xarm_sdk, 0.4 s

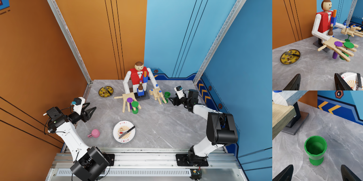R 442 -249 132, 73 47 -49, 54 -84 1, 78. L 249 340 288, 80 -54 -25, -56 -83 0, 57. Camera -123 55 885, 64 1 -77, 0 -100 -1
right.set_servo_cartesian([441.5, -249.0, 132.2, 179.3, -60.7, 33.6])
right.set_gripper_position(701)
left.set_servo_cartesian([249.3, 340.4, 288.4, -179.6, -75.4, -34.3])
left.set_gripper_position(513)

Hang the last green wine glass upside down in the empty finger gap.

right.set_servo_cartesian([444.3, -247.7, 125.0, 180.1, -60.2, 33.0])
right.set_gripper_position(704)
left.set_servo_cartesian([249.1, 340.3, 288.4, -179.5, -75.4, -34.4])
left.set_gripper_position(507)
